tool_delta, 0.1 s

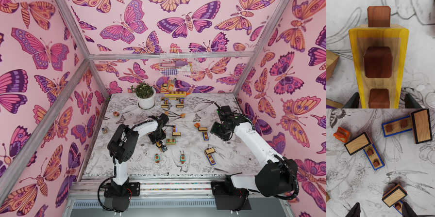R 311 761 396, -5 97 26, 87 17 -47, 49. L -52 886 410, 0 100 1, -87 0 -49, 53. Camera 908, -1 79 62, 100 2 0

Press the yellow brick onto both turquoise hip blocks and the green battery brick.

R500500500500500500501 L500499500500500500501
